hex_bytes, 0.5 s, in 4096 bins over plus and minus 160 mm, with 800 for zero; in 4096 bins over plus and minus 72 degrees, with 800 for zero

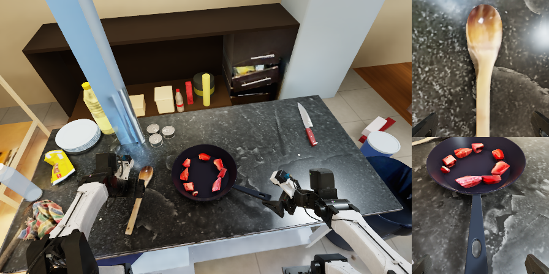R 211 743 359, -70 55 45, 55 2 84, 93. L -310 768 396, 7 91 41, 100 -4 -9, 94. Camera 867, -2 76 65, 100 3 0

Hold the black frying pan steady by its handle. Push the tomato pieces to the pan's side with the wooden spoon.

7FF7FC8017FD8037FF00E8027FF7F9801807801008
